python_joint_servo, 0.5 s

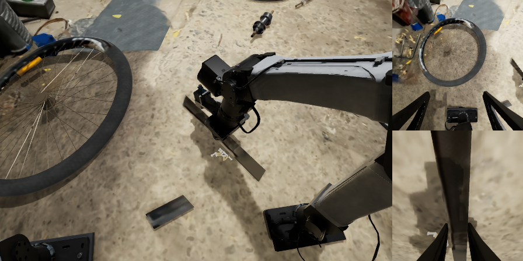R joints 32 104 63 -49 -3 -1, 254 -140 18, -4 3 -100, 54 -84 -5, 35. L joints 14 76 98 -84 7 11, 270 354 311, 47 -1 -88, 1 -100 2, 95. Camera 45 -5 546, 39 -11 -91, -14 -99 6
right.servo_j([0.560, 1.815, 1.091, -0.857, -0.045, -0.012])
right.gripper.move(0.035)
left.servo_j([0.247, 1.324, 1.704, -1.475, 0.128, 0.197])
left.gripper.move(0.095)

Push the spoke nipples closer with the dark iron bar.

right.servo_j([0.482, 1.819, 1.088, -0.849, -0.004, -0.003])
